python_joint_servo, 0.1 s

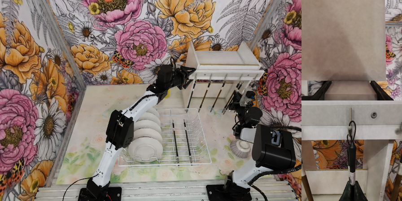R joints -21 95 35 68 -19 4, 437 -418 236, 99 -4 14, -4 -100 -1, 6. L joints -38 133 125 8 27 -90, 492 -166 333, 44 -90 -1, 1 -1 100, 59. Camera -137 63 868, 65 -1 -76, -2 -100 -1
right.servo_j([-0.372, 1.655, 0.613, 1.188, -0.326, 0.067])
right.gripper.move(0.006)
left.servo_j([-0.657, 2.330, 2.185, 0.134, 0.467, -1.577])
left.gripper.move(0.059)

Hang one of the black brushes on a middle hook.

right.servo_j([-0.363, 1.686, 0.627, 1.210, -0.319, 0.062])
right.gripper.move(0.000)
left.gripper.move(0.047)
